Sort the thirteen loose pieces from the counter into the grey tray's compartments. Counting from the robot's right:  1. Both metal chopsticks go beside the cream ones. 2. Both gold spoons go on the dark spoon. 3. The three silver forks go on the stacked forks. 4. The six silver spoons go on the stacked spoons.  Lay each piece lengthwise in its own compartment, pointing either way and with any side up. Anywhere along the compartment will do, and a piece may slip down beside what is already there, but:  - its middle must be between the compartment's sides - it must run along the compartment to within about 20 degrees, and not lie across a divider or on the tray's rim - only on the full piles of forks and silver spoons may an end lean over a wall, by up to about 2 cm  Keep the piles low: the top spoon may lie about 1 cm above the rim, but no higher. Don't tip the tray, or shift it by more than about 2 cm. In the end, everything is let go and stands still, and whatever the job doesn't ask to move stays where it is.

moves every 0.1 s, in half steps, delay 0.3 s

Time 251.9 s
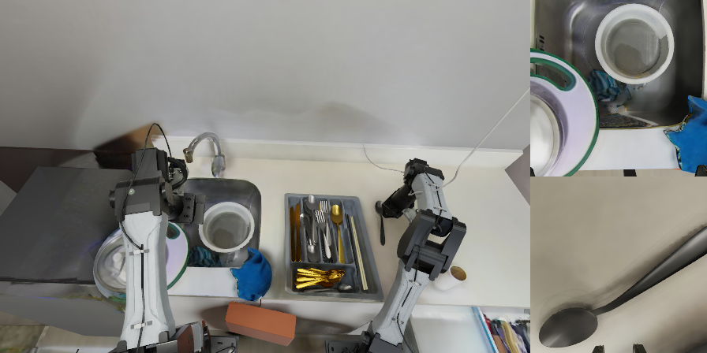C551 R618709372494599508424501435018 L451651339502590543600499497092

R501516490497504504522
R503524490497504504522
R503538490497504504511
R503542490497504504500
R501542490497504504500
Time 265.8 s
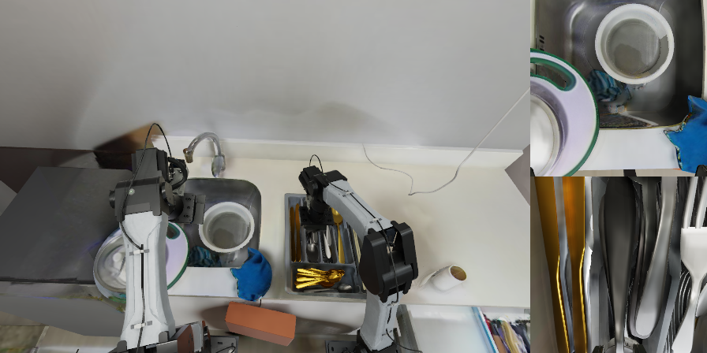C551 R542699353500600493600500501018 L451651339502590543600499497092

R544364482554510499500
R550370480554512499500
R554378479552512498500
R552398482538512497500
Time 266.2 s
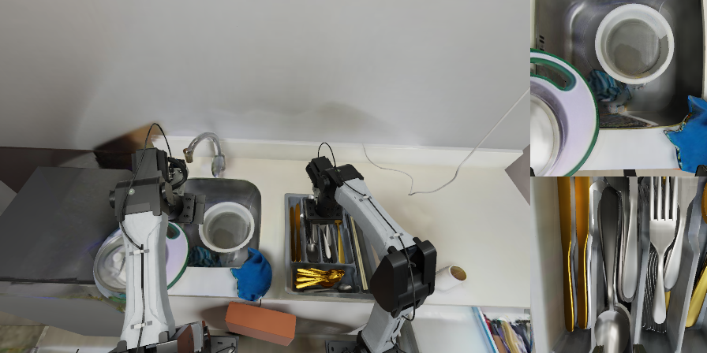C551 R545681352500599514600500501018 L451651339502590543600499497092

R548412484526510497500
R539436489514508498500
R532438494512506499500
R522442497512504501500
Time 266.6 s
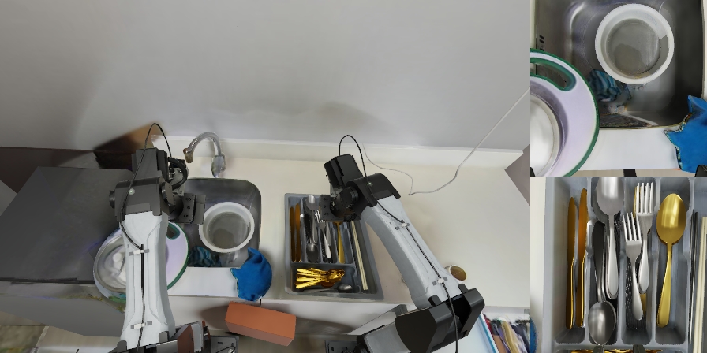C551 R550666350500594534600500498018 L451651339502590543600499497092

R518450498512504501500
R514460498510504503500
R514466496508504503500
R512466497508502503500
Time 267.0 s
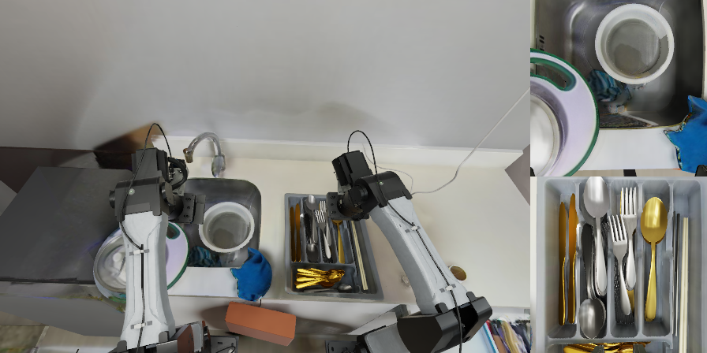C551 R554661349503593536600499497018 L451651339502590543600499497092

R512468497508502503500
R510468499508502503500
R510468497508504503500
R508468497508504503500
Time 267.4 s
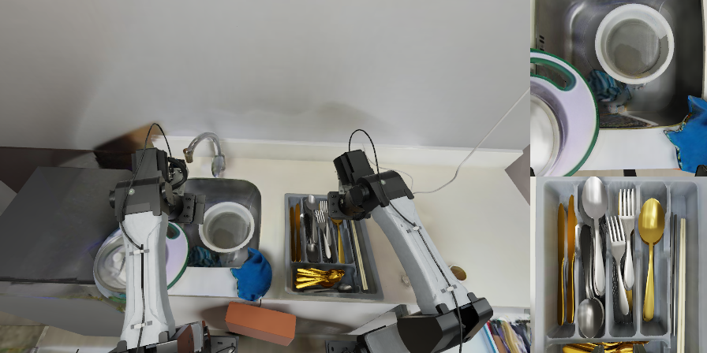C551 R554661349503593536600498497018 L451651339502590543600499497092

R510468497508504503500
R510468497508504503500
R510470497508504503500
R508470497508504503500
R508470497508504503500
R510470499508504503500
R510470499508504503500
R508470497508504503500
R508470499508504503500
R508470499508504503500
R510470499508504503500
R510470499508504503500
R508470497508504503500
R508470497508504503500
R508470497508504503500
R510470499508504503500
R510470499508504503500
R508474497508504503500
R508476497508502503500
R508476497506502503500
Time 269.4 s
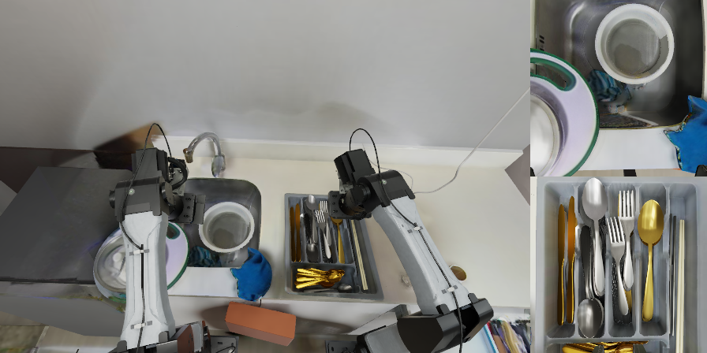C551 R554660349503593537600498496018 L451651339502590543600499497092

R507476495506502503500
R507476495506502503500
R505476495506502503500
R505476495506502503500
R505476495506502503500
R505476495508502503500
R505476495508502503500
R506478497506502501500
R504484500
R504486500
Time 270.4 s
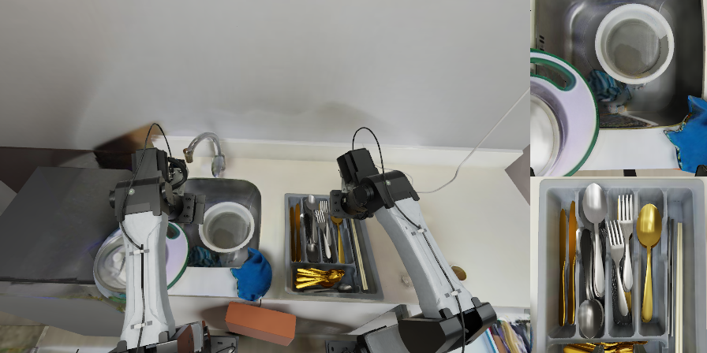C551 R555658349502592538600499496018 L451651339502590543600499497092

done
